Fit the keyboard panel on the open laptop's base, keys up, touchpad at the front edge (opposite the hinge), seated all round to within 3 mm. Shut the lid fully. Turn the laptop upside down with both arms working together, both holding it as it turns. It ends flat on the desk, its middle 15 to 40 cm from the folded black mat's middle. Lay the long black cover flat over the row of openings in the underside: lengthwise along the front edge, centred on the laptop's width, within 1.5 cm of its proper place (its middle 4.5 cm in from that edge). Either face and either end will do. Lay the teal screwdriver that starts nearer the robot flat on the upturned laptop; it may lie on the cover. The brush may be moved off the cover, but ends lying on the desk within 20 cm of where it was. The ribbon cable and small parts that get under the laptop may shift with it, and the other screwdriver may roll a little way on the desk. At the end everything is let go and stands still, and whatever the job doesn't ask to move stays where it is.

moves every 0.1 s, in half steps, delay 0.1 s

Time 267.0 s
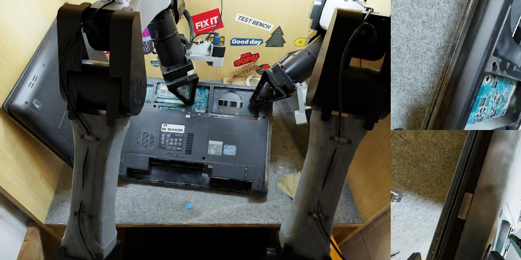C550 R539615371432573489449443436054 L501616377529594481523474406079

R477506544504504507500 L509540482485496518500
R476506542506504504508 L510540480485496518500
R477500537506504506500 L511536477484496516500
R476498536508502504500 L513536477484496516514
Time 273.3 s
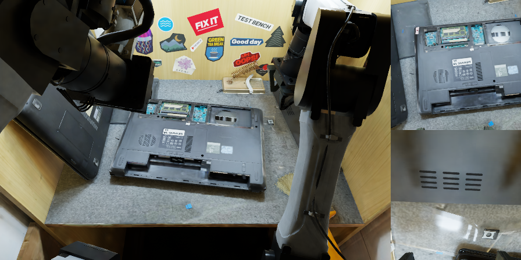C550 R560628385490599502520504402064 L481576337517579559597497476046

R504470492513448483500
R504472492513448483500
R503472490511448484500
R503472490511448484500
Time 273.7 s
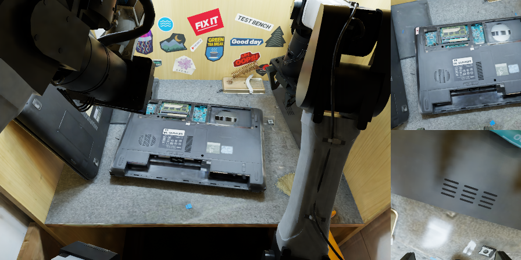C550 R563628387497600509544510411063 L481576337517579559597498475046

R504474492513448483500
R503474490513448483500
R503474490513448483500
R503474490513448483500
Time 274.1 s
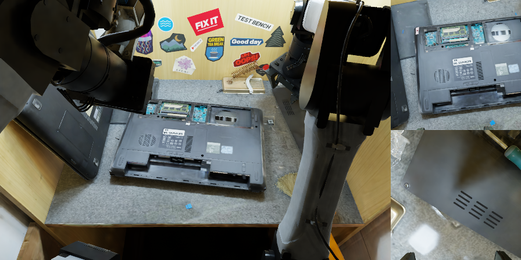C550 R565627389503598519566513426063 L481576337517579559597498475046

R503476490511450484500
R505476490511450484500
R509476490511450484500
R509478490514450485500
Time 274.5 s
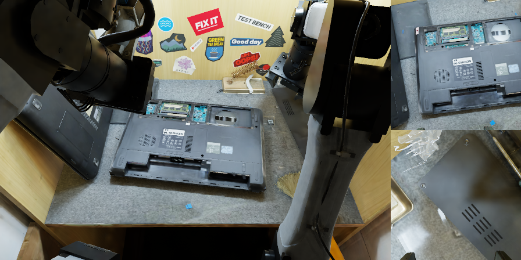C550 R566626391506595530583512446063 L481576337517579559597498475046

R506478492514450485500
R499478490513448487500
R495480491513448489500
R494480494515448489500
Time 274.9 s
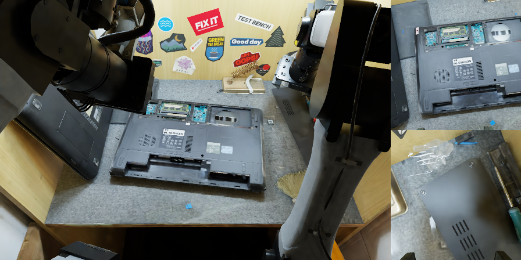C550 R570625393508592539594506467063 L481576337517579559597498475046

R494480494515446489500
R489480493510452492500
R487480492509460495500
R483482493506472500500
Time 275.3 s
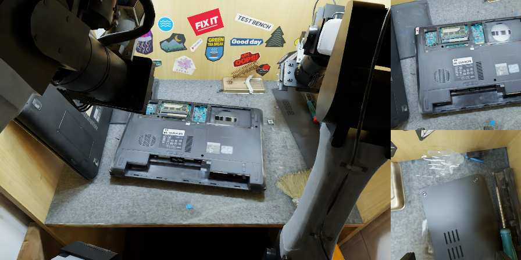C550 R573625394505588548599500490063 L481576337517579559597498475046

R482482489503482503500
R482482489502488506500
R484482489503492508500
R484482489503496508500
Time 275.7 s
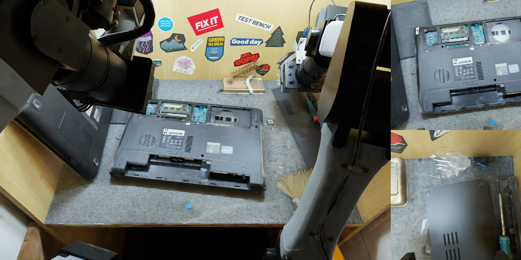C550 R573625394503587549600497498063 L481576337517579559597498475046

R484482491503496508500
R484480491503496508500
R484480491503496508500
R484480491503498508500
R484480491503498508500
R484480491501498508500
R484482491501498508500
R484482491501498508500
R495500510504492507500
R504518530507486508500
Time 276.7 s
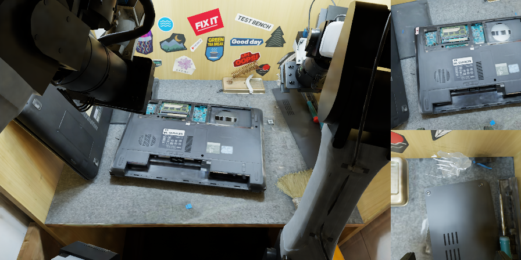C550 R573625394503587550600497499063 L481576337517579558597498475046

R507528533505484509500
R504548530499484509500
R497546528497484510500
R495534529499484509500
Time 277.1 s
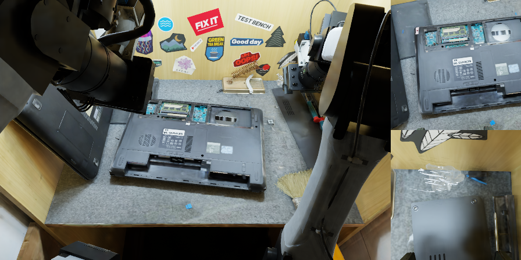C550 R576630399501585552600497503063 L481576337517579558597498475046

R494526527501486508500
R491522522501490508500
R486520515501492508500
R485520511499494509500
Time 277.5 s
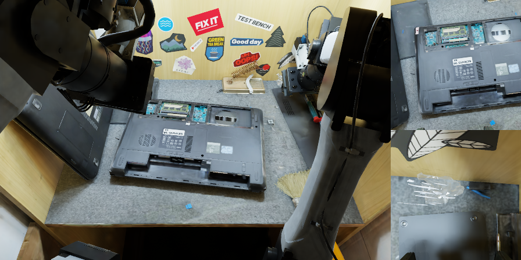C550 R577634403499585553600496508063 L481576337517579558597498475046

R482520510499496511500
R482518508498496511500
R479512501495496510500
R475506494495498510500
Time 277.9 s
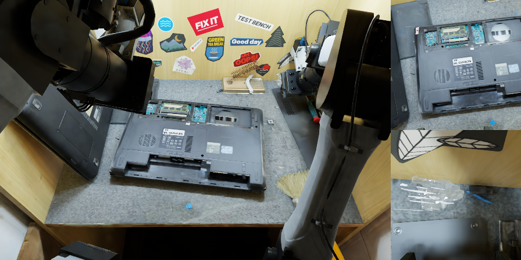C550 R578636404499585553600496508063 L481576337517579558597498475046

R474504492495498510500
R478504493495498510500
R480504492495498510500
R480504492495498510500
R480504492495498510500
R478504493495498510500
R478504493495498510500
R482500498499500509500
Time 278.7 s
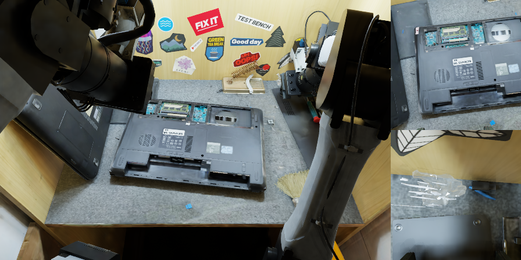C550 R577637404498585552600497508063 L481576337517579558597498475046

R482500498499500509500
R482500498498500507500
R482500498498498507500
R482500498498498507500
R482500498498498507500
R482500498498498507500
R482500498498498507500
R485498499498498507500
R487498500
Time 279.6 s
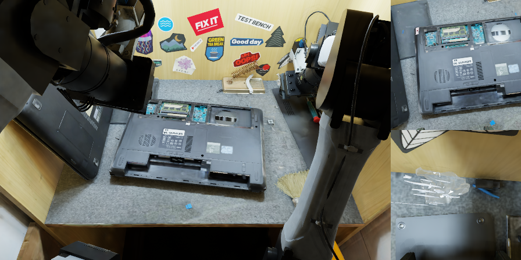C550 R577637403497586551600498509063 L481576337517579559597498475046

R494496502
R497494503
R497496503
R497496503
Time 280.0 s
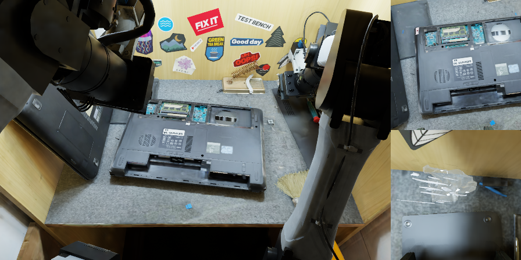C550 R575637403495586551600500509063 L481576337517579559597498475046

R497496503
R499496503
R499496503
R499496503
R499496503
R499496503
R499496503
R496512499
R492524496498502501500
R492528494
R492534488492502503516
R497536486492502503516
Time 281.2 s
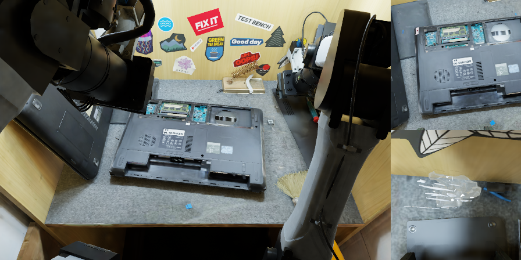C550 R574637404495585552600501509066 L481576337517579559597498475046

R500536487494502502518
R500538487492500503511
R499544485492500501505
R499546485492500501500
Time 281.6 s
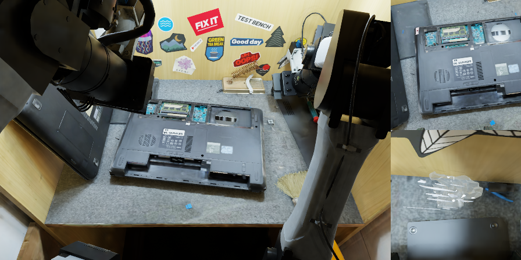C550 R574638404495585552600501509088 L481576337517579559597498475046

R499546485492500501500
R498548482490500501500
R498546482490500501500
R498544482490500501500
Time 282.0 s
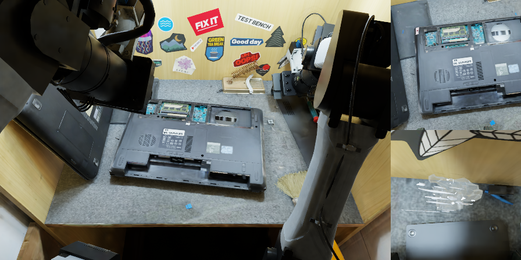C550 R574638405495585553600501509088 L481576337517579559597498475046

R498544482490500501477
R498544482490500501477
R502544480490502501488
R499546479490502501500
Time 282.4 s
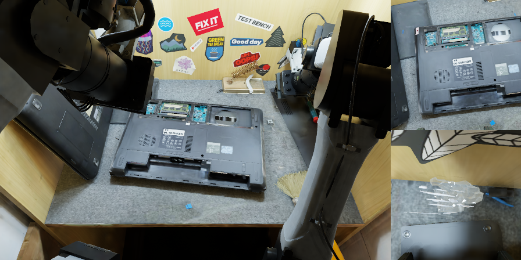C550 R574638405494584554600501509066 L481576337517579559597498475046

R499546479490502501500
R499546477488500502500
R502532480490500501500
R504518486494500500500
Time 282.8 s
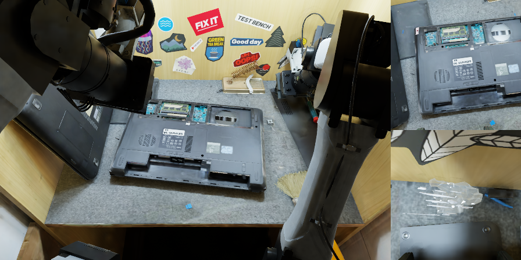C550 R574638405495584554600500509065 L481576337517579559597498475046

R504520486494500500500
R504520486494500500500
R504520486494500500500
R504520486494500500500
R504520486494500500500
R502520487494500500500
R500520487494500500500
R500520487494500500500
R500518487494500500500
R500518487494500500500
R500518487494500500500
R500518487494500500500
R501518489494500500500
R501518489
R501516491
R501516491
R501516491
R501516491
R501516491
R499516492
R501516491
R499516492
R499516492
R496492493498496501500
R492468494500490500500
R494472494500490500516
R496476499504494499516
R500478506506498498519
R506484506506502498511
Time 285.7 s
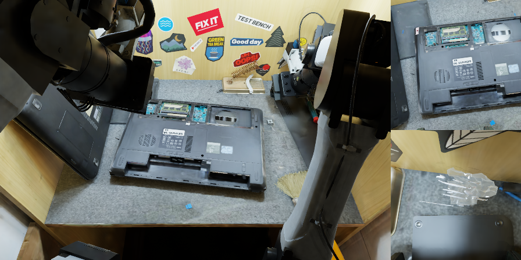C550 R572638403490585551599502515082 L481576337517579559597498475046

R508498504504502499506
R506504506
R506512504
R504518501502502499500
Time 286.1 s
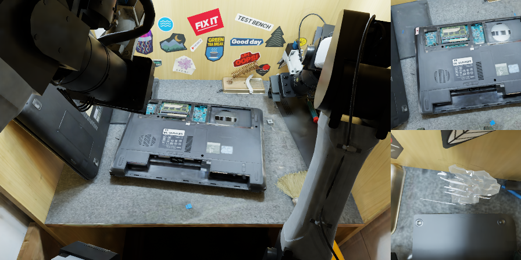C550 R572638403490585552599502515091 L481576337517579559597498475046

R505524496497504499500
R504528494
R504528492
R507522496495506497500
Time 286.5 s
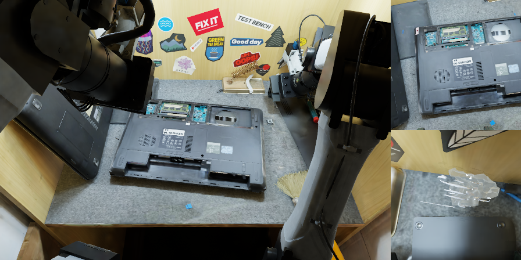C550 R572638404490584553599502516091 L481576337517579559597498475046

R509514497495508497500
R509514497495508497500
R510514499495508497500
R511512501497508497500
R511512501497508497500
R511514501497508497500
R510512499497508497500
R510514499495508497500
R510514499495508497500
R511512501497508497500
R511512501497508497500
R511512501497508497500
R510514499495508497500
R510514499497508497500
R509514501497508497500
R508516499496508495500
R508516497494508496474
R509516497494508496474
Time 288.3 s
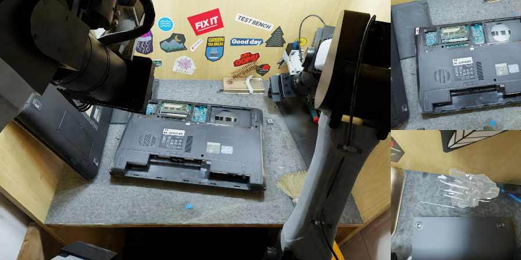C550 R572638404490584554599502515085 L481576337517579559597498475046

R509516497494508496486
R501518497495504497500
R499518498495504497500
R499518498495504497500
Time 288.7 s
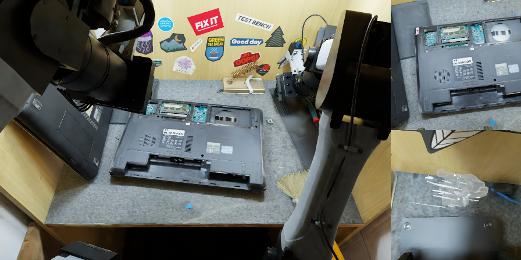C550 R574638404492584554599502513066 L481576337517579559597498475046

R499516498495504497500
R499516498495504497500
R499516498495504497500
R499516498495504497500
R499516498495504497500
R499516498497504497500
R499516498497502497500
R499518496495502497500
R499518496495502497500
R499516498495502497500
R499516498497502497500
R499516498497502497500
R499516498495502497500
R499518496495502497500
R499516498497502497500
R503488503501500497500
R504462507506498500500
R494472515501502496500
R482482521497506491500
R487482523501506489515
R489482525504504492515
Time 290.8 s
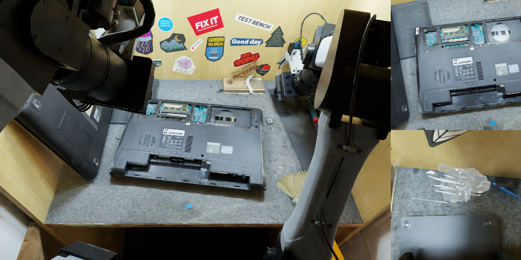C550 R573638403494586550599500511069 L481576337517579559597498475046

R492486520505502496509
R490486520506500498500
R488486521506498500500
R488486521506498500500
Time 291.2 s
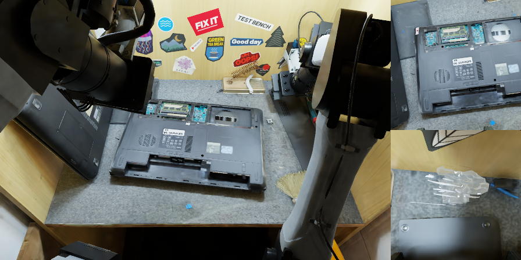C550 R573638403497587550600498510080 L481576337517579559597498475046

R487490519506498500511
R487496519506498500511
R486512515504498501505
R486520513
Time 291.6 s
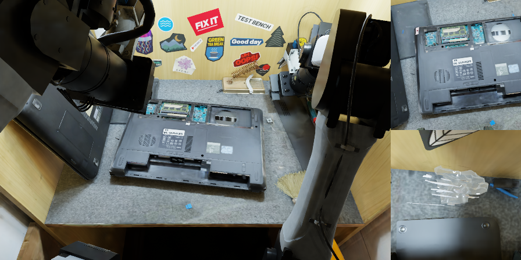C550 R573638403497587550600498509090 L481576337517579559597498475046

R484530510503498501500
R484528503
R484534497
R485540494494498502500
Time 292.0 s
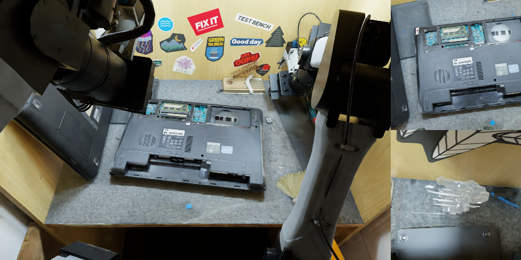C550 R573638405497585553600498510091 L481576337517579559597498475046

R490526495494498502500
R494514496496496501500
R495514497
R496512499
R496512499
R494512500
R496514499
R496512499
R496512499
R494514500
R496512499
R496512499
R496512499
R496512499
R496512499
R494510500497496503500
R494506502498496507500
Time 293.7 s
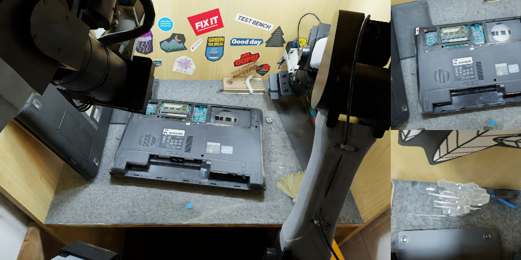C550 R573638405496585553600498510091 L481576337517579559597498475046

R494506502498498507500
R494506502500498506500
R494506502
R494506502
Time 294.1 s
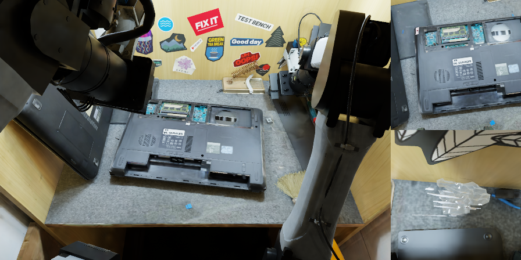C550 R573638405495585553600500510091 L481576337517579559597498475046

R494506502
R494506502499496503491
R494506502499496503491
R497504503499498503495
R499504503
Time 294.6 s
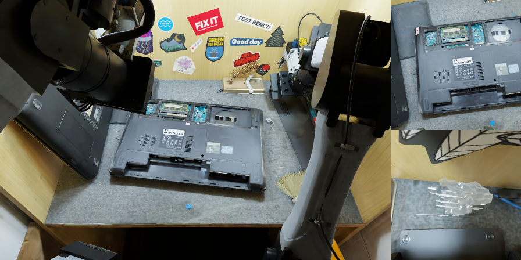C550 R572638405494585553599500510083 L481576337517579559597498475046

R499504503
R497504503
R499504503501500502494
R499504503501500502494
R499504503
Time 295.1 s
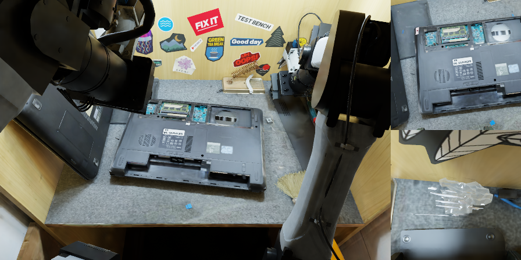C550 R572638405494585552599500511079 L481576337517579559597498475046

R499506503
R499504503
R499506503
R499504503501500502493
R499504503501500502493
R498506501
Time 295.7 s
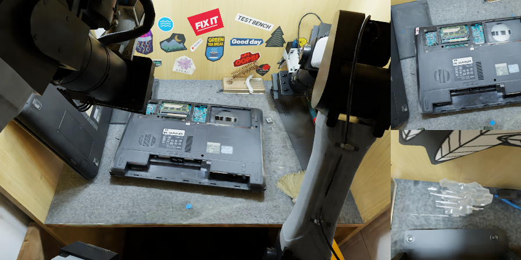C550 R572638405494585552599500511074 L481576337517579559597498475046

R498506501
R498506501
R497506499499500503490
R498506501
R499506503
R499504503
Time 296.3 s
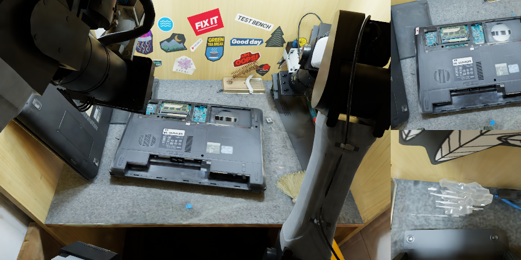C550 R572638405494585552599500511073 L481576337517579559597498475046

R499504503
R498508501500500500490
R497510499499498498490
R497510499
R497510497
R497510497
R497510497
R497510497
R497510497
R497510497
R497510497
R497510497
R497510497
R497510497
R497510497
R497510497
R496490495505500503490
R498470494512502504490
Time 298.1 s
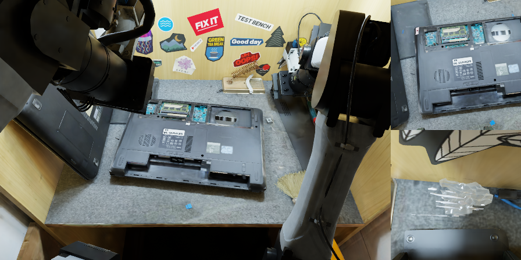C550 R572638405494585553599500511073 L481576337517579559597498475046

R499450496518504509490
R498430501523506513490
R494408513530506519490
R491386524538508525490
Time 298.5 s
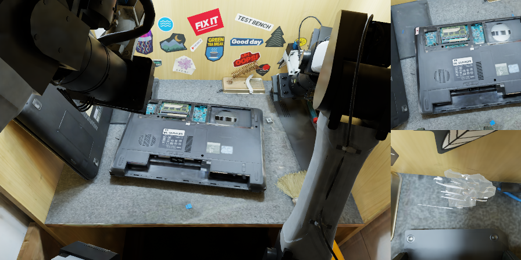C550 R572638403493583555599501510073 L481576337517579559597498475046

R486360541541506526490
R486364541539504521490
R486342551542502518490
R493348549540502512490
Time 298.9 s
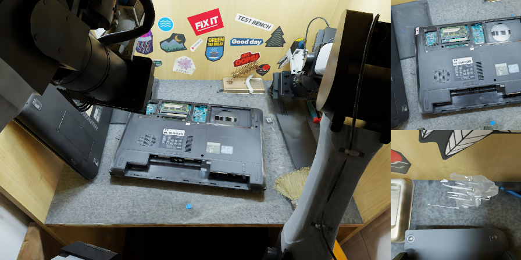C550 R570636404487579559599512507073 L481576337517579559597498475046

R496354546538502506490
R502360544536500500490
R504364543535500499490
R489352542527504497490
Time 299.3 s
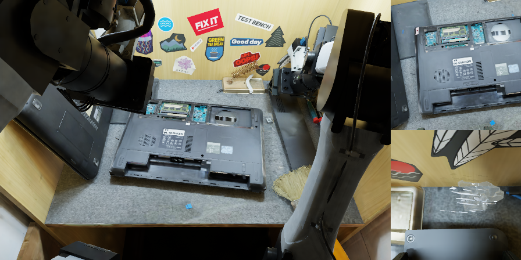C550 R568634404484578561598517505073 L481576337517579559597498475046

R489352544527504497490
R497352547532504494490
R503362546533502493490
R489360537523506492490
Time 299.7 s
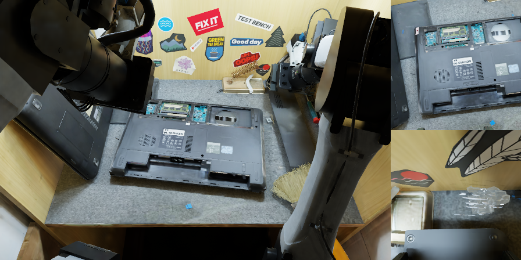C550 R567631405483579559598518504073 L481576337517579559597498475046

R489362537523506492490
R496360544529506492490
R491366530523514488490
R482372517511524484490
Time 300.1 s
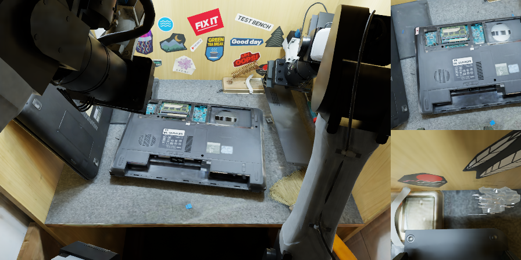C550 R564630404484582555598518502073 L481576337517579559597498475046

R475380508516538484490
R483388506525550485490
R496398493524558490490
R501410483518564492490
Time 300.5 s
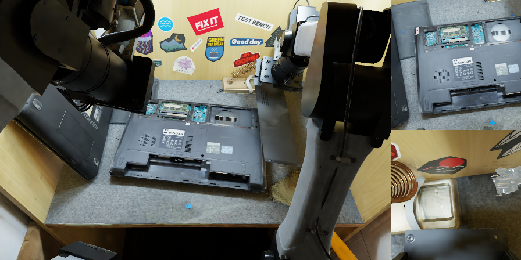C550 R557628400496586551599511488073 L481576337517579559597498475046

R499412485518566492490
R497410484518566492490
R499396496525566492490
R501386508529566492490
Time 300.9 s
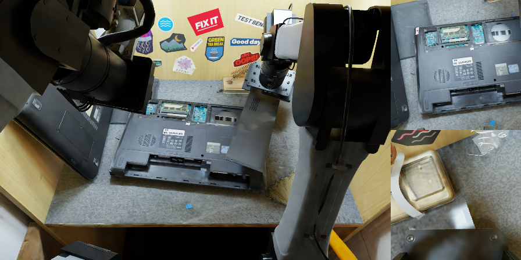C550 R554629393514589543592504461073 L481576337517579559597498475046

R501390516532558494490
R503394528534550495490
R504408530532544495490
R501422527528540495490
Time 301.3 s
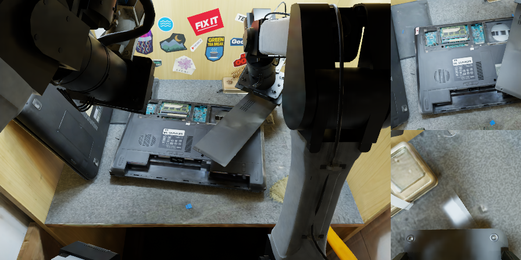C550 R552627388528589535580498441073 L481576337517579559597498475046

R493428522525546494490
R488436515523552494490
R485438511525558494490
R485438511529560492490
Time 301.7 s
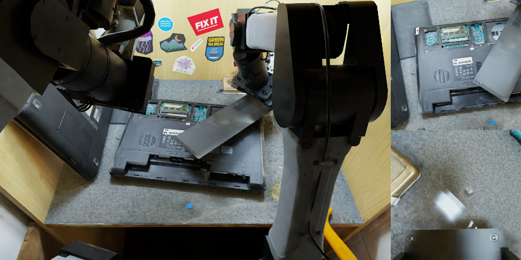C550 R550626384538589524567491427073 L481576337517579559597498475046

R486440513531562492490
R484444514531564492490
R482450515533564493490
R480456515533564493490
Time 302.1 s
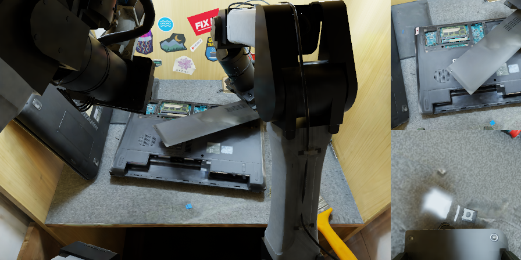C550 R547626378549587508545483412073 L481576337517579559597498475046

R477464512534564495490
R472472512532564495490
R478468522535546499490
R479470526536538500490
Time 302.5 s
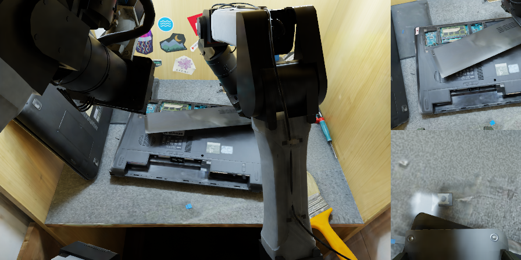C550 R544628373555583492517479404073 L481576337517579559597498475046

R479468524532534502490
R475472519526534502490
R472480518525532504490
R476478523525524506490
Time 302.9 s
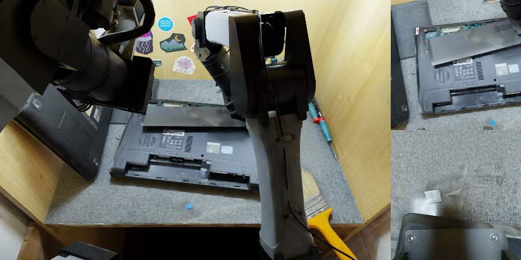C550 R542629371556582485501481402073 L481576337517579559597498475046

R478474522527522506490
R478474522525522504490
R477478520522522503490
R485474524523516505490
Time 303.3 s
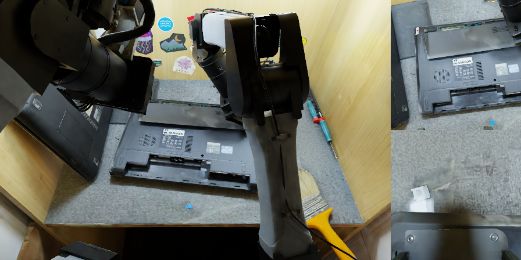C550 R541630370555581480491482402073 L481576337517579559597498475046

R492472526523510505490
R496470527523506505490
R496470527521504506490
R494468525521504506490
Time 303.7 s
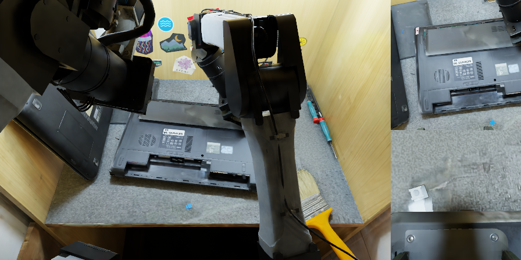C550 R540630370555581479488483402073 L481576337517579559597498475046

R494468525521504506490
R492468526521504506490
R492470526521504506490
R492470526521504506490
R494470525521504506490
R494468525521504506490
R492468526521504506490
R492470526521504506490
R492470526521504506490
R492468526521504506490
R492468526521504506490
R500500500500500500490
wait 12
R496488514511502502490
R493478528521502506490
R491482530525504506490
R490488533528506507490
R491490530523504507490
R492492526516502505490
R493490523515500506490
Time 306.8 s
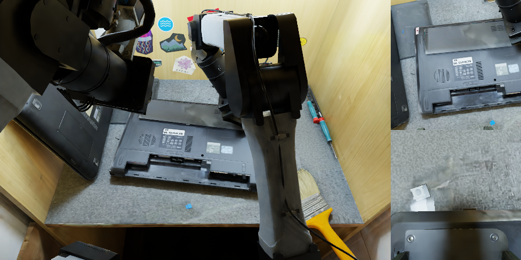C550 R540630370555581481487486402073 L481576337517579559597498475046

R494490525515500506490
R494490525515500506490
R493490523515500506490
R494490525515500506490
R493490523515500506490
R494490525515500506490
R493490523515500506490
R494490525515500506490
R494490525515500506490
R493490523515500506490
R493490523515500506490
R494490525515500506490
R493474523516500505490
R493458522516500505490
R487464523516498505490
R481468530517496507490
R479472530517496507490
R477474533517494507490
R485478530516496505490
R490482527516498505490
